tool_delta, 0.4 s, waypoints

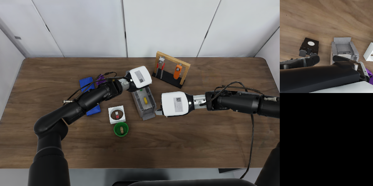R 111 703 305, -9 97 24, -95 -1 -31, 27, tips -46 134 168, -43 176 166, -39 123 101, -55 122 97, -76 121 92. L 0 747 437, -9 97 24, 95 1 31, 23, tips 28 136 174, 27 175 174, 27 120 107, 46 120 106, 66 124 106. Camera 828, 0 88 47, 100 0 0

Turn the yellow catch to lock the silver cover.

R455533516500500498498t500500500i500500500l500500500 L520480479503486487515t500498501i500502501m500500500
